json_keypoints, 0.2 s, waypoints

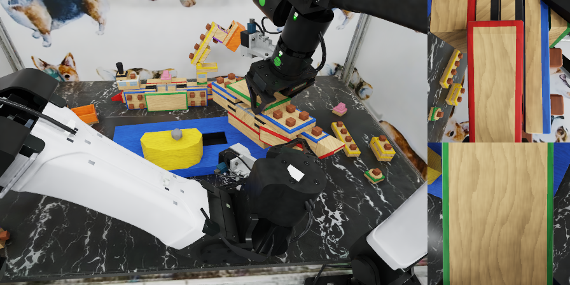R 282 -169 208, 27 13 -95, 49 -87 2, 64. L 172 -197 180, 87 -48 -10, 12 1 99, 32. Camera -158 -35 505, 74 -4 -67, -6 -100 0
{"right": {"points": [249.6, -184.5, 322.7, 261.6, -132.0, 207.5, 302.6, -205.1, 209.0]}, "left": {"points": [67.5, -139.6, 192.2, 175.3, -196.7, 206.0, 169.2, -197.1, 154.3]}}

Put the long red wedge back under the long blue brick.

{"right": {"points": [249.5, -184.5, 322.6, 271.2, -149.6, 207.8, 292.5, -187.6, 208.5]}, "left": {"points": [68.6, -143.3, 194.0, 175.0, -199.7, 191.8, 172.5, -200.0, 172.0]}}
